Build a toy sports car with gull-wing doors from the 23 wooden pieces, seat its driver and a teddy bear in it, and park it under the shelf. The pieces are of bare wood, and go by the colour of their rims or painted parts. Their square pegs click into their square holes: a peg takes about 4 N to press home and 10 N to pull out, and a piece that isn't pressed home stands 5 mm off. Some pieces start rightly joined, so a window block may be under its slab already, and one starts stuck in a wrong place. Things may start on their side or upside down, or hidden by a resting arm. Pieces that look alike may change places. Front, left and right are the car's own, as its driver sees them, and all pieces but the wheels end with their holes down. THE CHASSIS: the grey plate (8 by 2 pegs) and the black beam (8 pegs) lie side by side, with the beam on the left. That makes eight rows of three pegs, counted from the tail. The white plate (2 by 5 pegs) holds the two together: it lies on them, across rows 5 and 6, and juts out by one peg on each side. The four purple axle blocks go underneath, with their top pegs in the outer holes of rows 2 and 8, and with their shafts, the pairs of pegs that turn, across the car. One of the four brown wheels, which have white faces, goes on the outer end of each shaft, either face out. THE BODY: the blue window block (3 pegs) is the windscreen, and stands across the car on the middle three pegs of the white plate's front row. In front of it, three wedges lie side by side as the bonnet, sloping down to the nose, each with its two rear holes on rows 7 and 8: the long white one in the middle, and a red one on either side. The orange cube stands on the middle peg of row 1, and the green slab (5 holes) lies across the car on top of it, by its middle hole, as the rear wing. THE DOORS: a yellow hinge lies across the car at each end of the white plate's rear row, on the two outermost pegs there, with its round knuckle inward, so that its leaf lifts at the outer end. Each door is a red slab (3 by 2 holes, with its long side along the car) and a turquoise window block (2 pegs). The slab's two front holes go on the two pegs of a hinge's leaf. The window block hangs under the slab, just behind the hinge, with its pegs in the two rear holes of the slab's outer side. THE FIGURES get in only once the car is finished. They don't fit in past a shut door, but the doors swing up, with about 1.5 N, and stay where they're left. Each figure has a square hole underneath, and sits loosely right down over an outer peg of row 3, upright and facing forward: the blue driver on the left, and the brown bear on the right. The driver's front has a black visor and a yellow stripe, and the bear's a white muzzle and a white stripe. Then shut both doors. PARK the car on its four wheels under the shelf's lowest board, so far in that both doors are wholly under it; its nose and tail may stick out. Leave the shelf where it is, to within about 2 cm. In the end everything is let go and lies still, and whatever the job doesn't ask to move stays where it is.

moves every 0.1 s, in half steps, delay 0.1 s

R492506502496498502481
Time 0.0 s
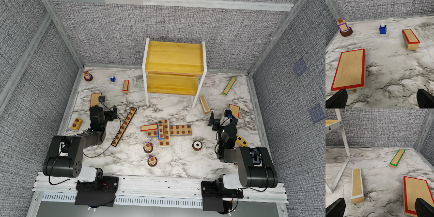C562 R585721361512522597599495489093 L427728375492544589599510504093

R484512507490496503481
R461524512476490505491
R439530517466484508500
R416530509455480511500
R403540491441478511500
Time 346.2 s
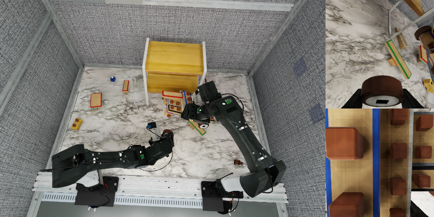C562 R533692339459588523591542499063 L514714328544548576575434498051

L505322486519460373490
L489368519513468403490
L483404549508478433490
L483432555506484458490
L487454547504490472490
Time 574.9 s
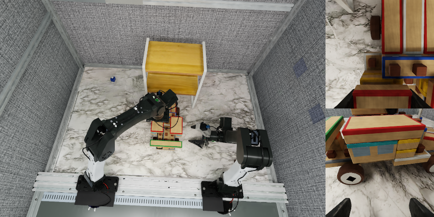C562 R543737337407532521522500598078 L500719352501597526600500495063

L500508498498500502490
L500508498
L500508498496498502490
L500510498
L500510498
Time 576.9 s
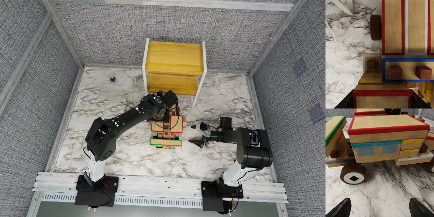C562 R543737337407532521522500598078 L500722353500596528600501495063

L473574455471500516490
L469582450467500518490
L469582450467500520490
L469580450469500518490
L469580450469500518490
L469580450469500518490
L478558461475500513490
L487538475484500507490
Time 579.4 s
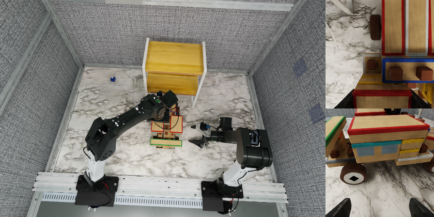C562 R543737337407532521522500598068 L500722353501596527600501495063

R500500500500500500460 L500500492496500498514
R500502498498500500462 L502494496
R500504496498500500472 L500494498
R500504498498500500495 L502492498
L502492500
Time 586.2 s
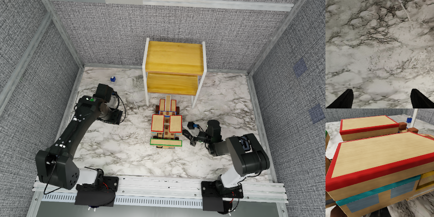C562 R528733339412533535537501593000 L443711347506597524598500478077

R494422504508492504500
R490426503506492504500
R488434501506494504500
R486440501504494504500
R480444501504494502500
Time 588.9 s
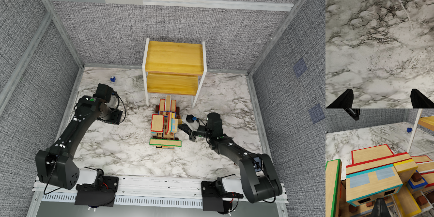C562 R524717339412534533536502593000 L443711347505597524598500478077

R498486502
R498488500
R498490500
R498490500
R498490500
R498490500
R498490500
R498492500
R498492500
R498492500
R498492500
R498492500
R498492500
R498494500
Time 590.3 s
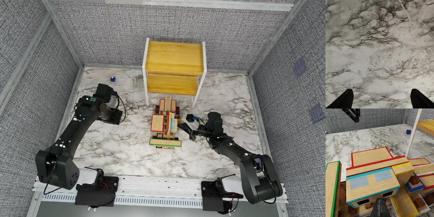C562 R524716340412533534536501593000 L443711347505597524598500478077

hold
hold
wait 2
R512500497
R526502499
R562506503488510499500
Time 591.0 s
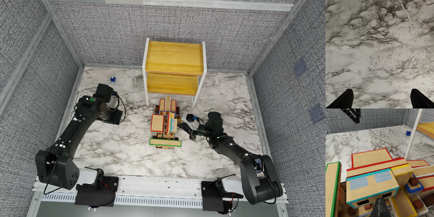C562 R525715340411532534535499594000 L443711347506597524598500478077

R595512509476522497500
R623524507452546499500
R634538501430562502500
R637550480412574507500
R637558470402582511500
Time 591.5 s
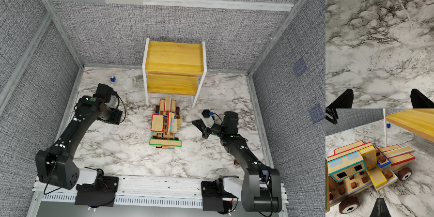C562 R545714344421538549557513581000 L443711347506597524598500478077

R631562451399586516500
R625564435397590520500
R614562422397590526500
R605560414397592528500
R593558407400592532500
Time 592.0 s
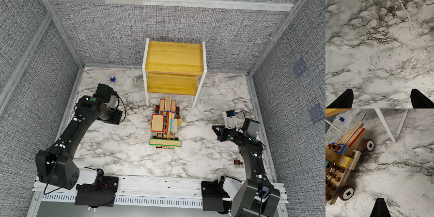C562 R571719338447559560583550524000 L443711347506597524598500478077

R585556401402594533500
R576554396404594535500
R570550396406596535500
R566548396406596537500
R562548396408598537500
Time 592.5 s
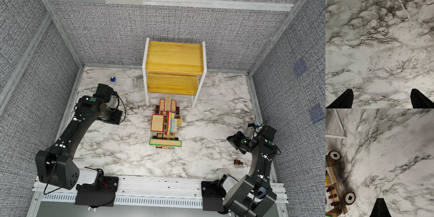C562 R590724324466579551564559450000 L443711347506597524598500478077

R558546395408598537500
R554542393410598535500
R544536395414594533500
R534532396418588531500
R521526405429574528500
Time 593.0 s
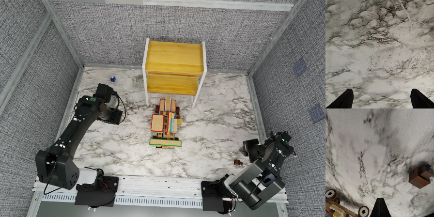C562 R604729311474592529509532406000 L443711347506597524598500478077

R509520413437562524500
R496518432453542519500
R487516447463526516500
R484514457473516514500
R484512463477510513500
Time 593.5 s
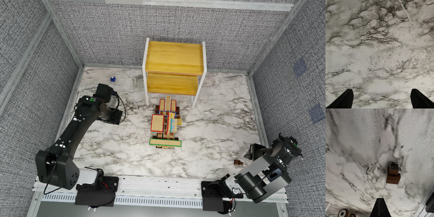C562 R608732304473595517478511403000 L443711347506597524598500478077

R484510465481506511500
R482510467481506511500
R482508467481504511500
R482508467481504511500
R482508467483504511500
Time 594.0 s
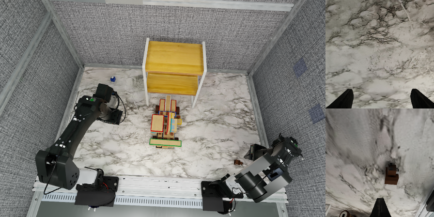C562 R609732303473595516476509403000 L443711347506597524598500478077

R482508467483504511500
R482508467483504511500
R480508469483504511500
R480508469483504511500
R480508469483504511500
R480508469483502511500
R480508469483502511500
R482508471485502511500
R485508475486502509500
R487508475486502509500
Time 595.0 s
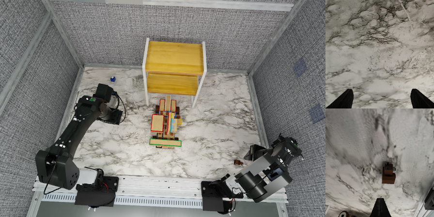C562 R608732302472595514475507403000 L443711347506597524598500478077

R487508477486502509500
R487508477486502509500
R485508477486502509500
R487508479488502509500
R487508479488502509500
R487506479488502509500
R485506479488502509500
R487506479488502509500
R485510479488502509540
R485512479488502509540
R483518479488502509540
R483526479488502509523
R479540481489504511515
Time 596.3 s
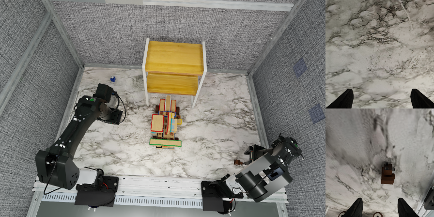C562 R608732302472595513475506403053 L443711347506597524598500478077

R477552481489504511500
R477558483490504509500
R479560487492502506500
R481554489492502504500
R481552491492500504500
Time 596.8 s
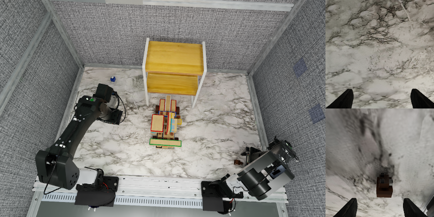C562 R606740301470595512474504404062 L443711347506597524598500478077

R483540489492500504500
R483534487492502504500
R485524487492502506500
R483518485492502506500
R481514483490500509500
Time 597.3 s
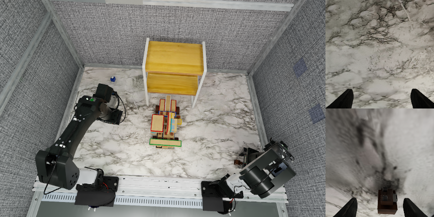C562 R606745302471595513473505404062 L443711347506597524598500478077

R479512483490500509500
R477512481490500509500
R479512481490500509500
R479512481490500509500
R479512481490500509500
R479512481490500509500
R479512481490500509500
R479510483492500508500
R485506487494500506500
R489502491
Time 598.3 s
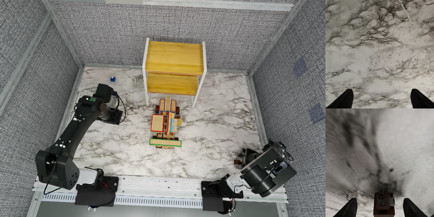C562 R605747301469594511473503404062 L443711347506597524598500478077

R494500492
R494500492
R494500494
R494500494
R494500492
R494500494
R494500494
R494500494
R494500494
R494500494
R494500494
R494500494
R496500496
R498500496
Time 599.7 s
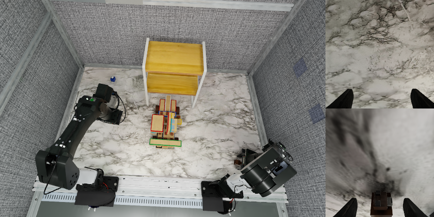C562 R604747300468594510473501404062 L443711347506597524598500478077

hold
hold
R500500498498500500460
R500500498498500500460
R500500498498500500460
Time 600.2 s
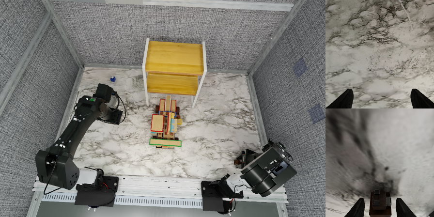C562 R604747300467594510473501404033 L443711347506597525598500478077

R500500498500500500476
R500500498500500500477
R500500498500500500477
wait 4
R500488500
R500474500
R501450512508492498490
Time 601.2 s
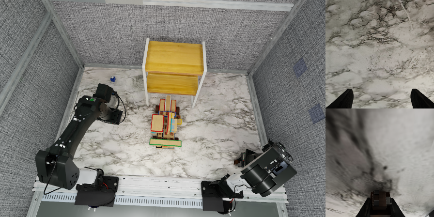C562 R603747299466594509473500404023 L443711347506597525598500478077

R506428528516484495490
R498438568539456490490
R481460597558430491490
R460480616572412494490
R459484626582408491490
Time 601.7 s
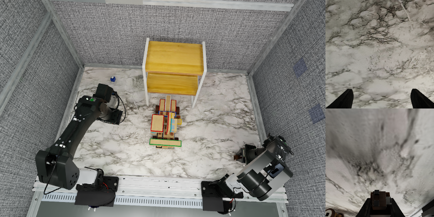C562 R601739306465593514496513401024 L443711347506597525598500478077

R453484629590406489490
R445484627592404489490
R433480620596404491490
R426474614598404493490
R418466605602406492490
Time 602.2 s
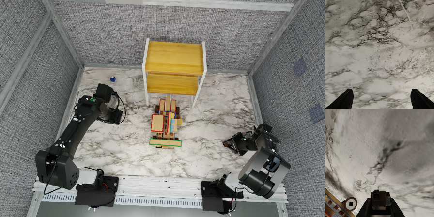C562 R589738325454583531549553431024 L443711347506597525598500478077

R411460599604406494490
R401454586606408496490
R396450578608408498490
R391446562612410502490
R389442552614412504490
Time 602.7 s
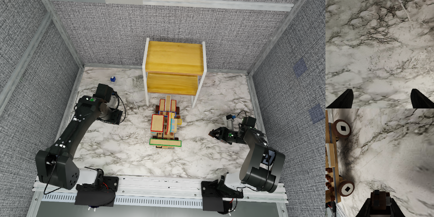C562 R570735337435566537571570502024 L443711347506597525598500478077

R386438536615414510490
R381434525617414512490
R382430511619416517490
R382430497619418523490
R385432478620420529490
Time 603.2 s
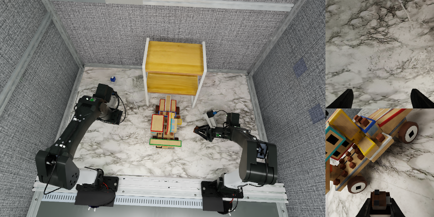C562 R548730339414543528548550572024 L443711347506597525598500478077

R386434466620422533490
R410452475594442529490
R433470490567462524490
R456480504545480518490
R464486508531488514490
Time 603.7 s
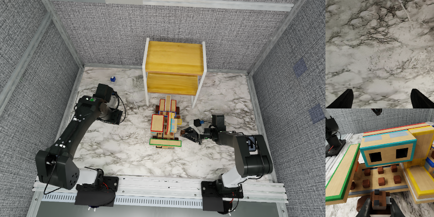C562 R530727333403523509512512599023 L443711347506597525598500478077

R475480511525492513490
R481478511521494511490
R489476511519494509490
R490476507514494507490
R492480504512494507490
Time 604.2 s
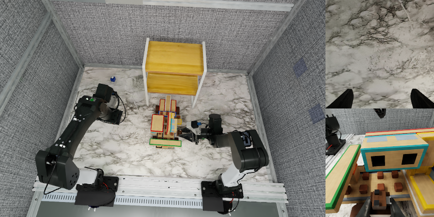C562 R527728334402519509510505599023 L443711347506597525598500478077

R492480502510494505490
R492482502510494505490
R492482500510494505490
R492482500510494505490
R494482500510494505490
R494482500510494505490
R494482500510494505490
R494482500510494505490
R494482500510494505490
R494482500510494505490
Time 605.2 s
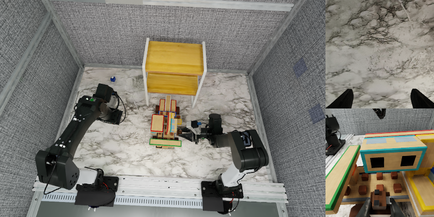C562 R526727335402519509510504599024 L443711347506597525598500478077

R494484500508496506490
R496488500506496504490
R498492500
R498496498
R498496498
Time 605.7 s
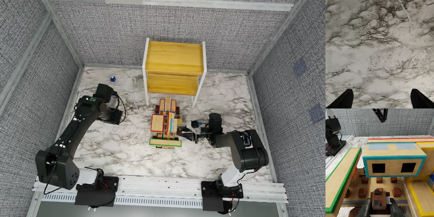C562 R526726335402517508508501600024 L443711347506597525598500478077

R498496500
R498496500
R498496500
R498496500
R498496498
R498496500
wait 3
R492500502
R474504505
R458506506502498502490
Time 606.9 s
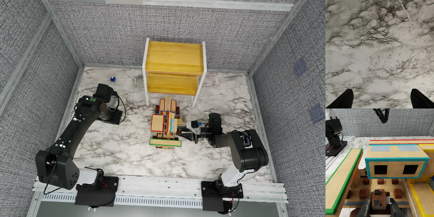C562 R525726334402516506507500600024 L443711347506597525598500478077

R460506508
R477502513502506500490
R495496518504510500490
R501500516502510500490
R503504512500510498490
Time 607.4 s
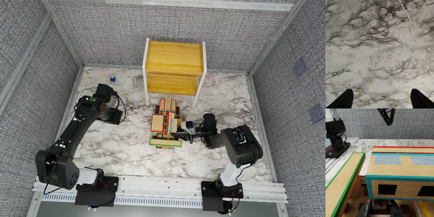C562 R519726334401514503503499600024 L443711347506597525598500478077

R505508510498508498490
R504508508498508496490
R504508508498508496490
R504508508498508496490
R504508508498508496490
R504508508498508496490
R504508508498508496490
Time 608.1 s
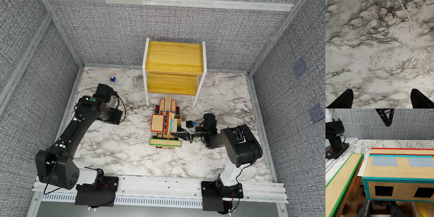C562 R519726334401514504504499600024 L443711347506597525598500478077

R504506506498506498490
R504506502
R502504500
hold
hold
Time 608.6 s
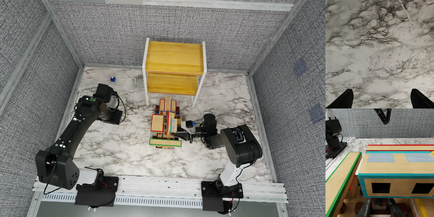C562 R519726335401515506506500600024 L443711347506597525598500478077

hold
R502504502
R502508502
R504514502496502498490
R504516500494504498490
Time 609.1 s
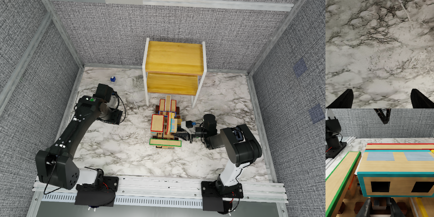C562 R519727335401515506506500600024 L443711347506597525598500478077

R502516500494504496490
R500516498494502496490
R496510500
R494510500
R492510500
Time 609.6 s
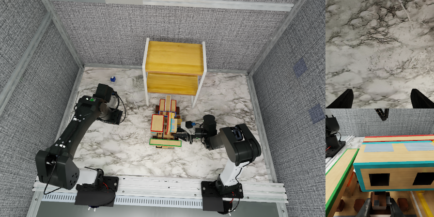C562 R519729335402517507508502600024 L443711347506597525598500478077

R490512499
R490512499
R492514498
R496512498496500492490
R498512498495500486490
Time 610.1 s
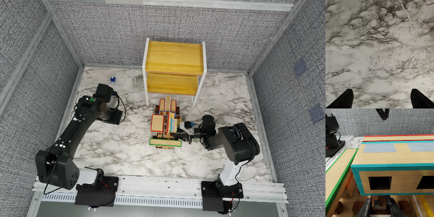C562 R518729335402517507507501600024 L443711347506597525598500478077

R498516498493500480490
R500518498493502476490
R502520498493502476490
R502518498495502476490
R504518498495502478490
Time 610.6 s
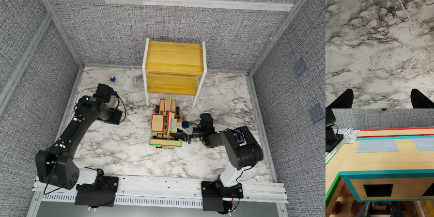C562 R518731335404526507508503600024 L443711347506597525598500478077

R506520498495502480490
R506518498495502482490
R506518498493502484490
R504514498493502488490
R504510498496502494490
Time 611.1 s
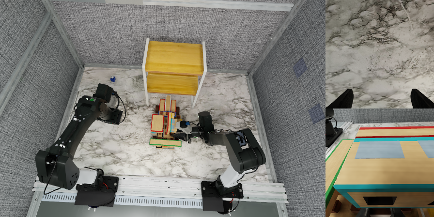C562 R517731335405532506507502600024 L443711347506597525598500478077

R502504500498502498490
R502498500500500498490
hold
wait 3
R502500502500502498514 L500500500500500500460
R500500502500502498507 L500500500500500500460
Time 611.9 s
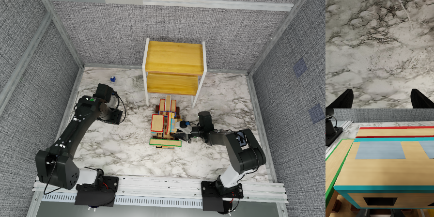C562 R517731335406533506506501600024 L443711347506597525598500478068

R500500502500502500506 L500500502500500500460
R500494502 L500500500500500500461
R498492500 L500500500500500500470
R498492500 L500500500500500500494
R498492498
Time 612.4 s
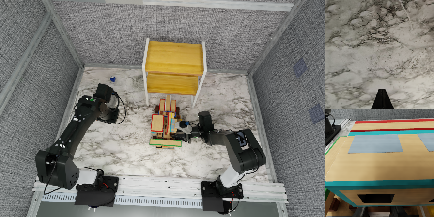C562 R518732335406534507508502600031 L443711347506597525598500478000

R498492500
R498492500
R498492500
R498492500
R504488498 L510496503500506500500
R508484498 L522494507502510500500
R522474495502496504500 L557484515502526498500
R536464494502494504500 L589474523504538498500
R554454491500496504500 L629468523504554498500
R564446490500498502500 L651470514502564498500
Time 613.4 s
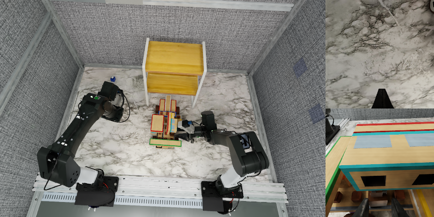C562 R522730336407535509510501600031 L452708350509596526594500467000

R593468485498518492500 L662472497502568498500
R617494480493538484500 L663476485502568496500
R621524473487552479500 L661480469500566496500
R613548470483558475500 L660484459500566496500
R589550477485550477500 L647492450500562498500
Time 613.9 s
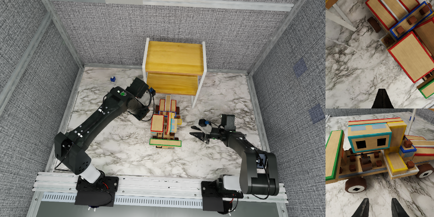C562 R544725336415542531533499594031 L484701349523595523571500430000

R571544484487542481500 L635498442500558498500
R550530493489530487500 L594516453498542500500
R532520494491520490500 L562530469498528500500
R516512497494512496500 L531536484498516500500
R508508496496506498500 L518536497498508500500
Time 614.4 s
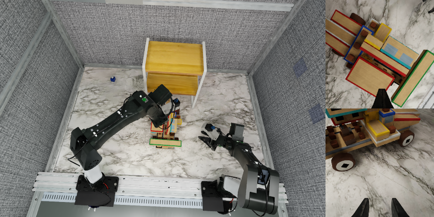C562 R555731333429553546553498584031 L505701340530594517547500412000

R504506496 L512532499498506500500
R502504496 L512522499
R502502496 L512518499
R502502496 L512516497
R500502496 L510514497
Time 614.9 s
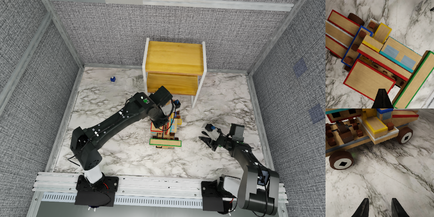C562 R556732333430554547555498584031 L506703341530594517547501411000

R500502496 L510514495
R500502496 L508514498
R500502496 L506514498
R500502496 L506514498
R500502496 L506514498
R500502496 L506514498
L506514498
L506514498
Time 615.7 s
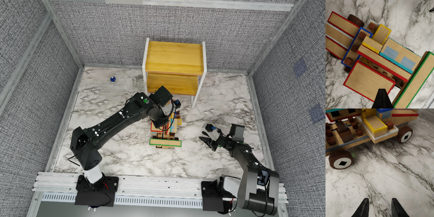C562 R556732333430554547555499583031 L506703341531594517546501411000

L506514498
L506514498
L504510498
L502504498
hold
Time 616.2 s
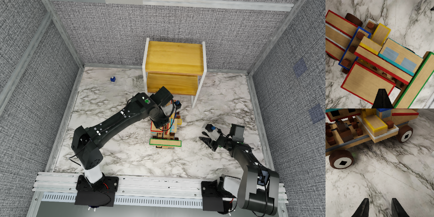C562 R556732333430554547555499583031 L507705341530594515545500411000

hold
L502510496
L500520496500502500500
L500528496
L504528498
L508524502
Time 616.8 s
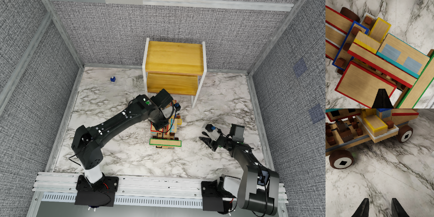C562 R556732333430554547555499583031 L506710340529595513545499411000

L510520501506502496500
L516510503506502496500
L520502503506502496500
L530490502506502494500
L540486500504502492500
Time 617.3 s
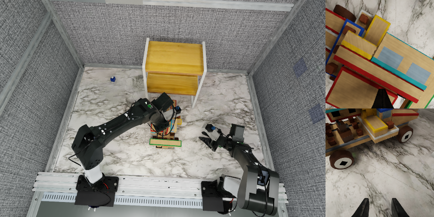C562 R556732333430554547555499583031 L507715340530595514544499410000

L542482500502500494500
L546476501
L548476501502498496500
L550480499
L550488499502496500500
